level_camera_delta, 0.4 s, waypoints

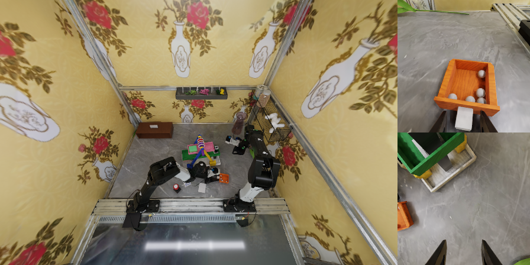R 259 745 459, -30 94 16, 48 1 88, 40. L 129 875 313, 90 43 -2, -2 -1 -100, 36. Camera 893, 0 76 65, 100 1 0

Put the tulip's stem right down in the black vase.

R574522492503556474480 L500500500500500500499
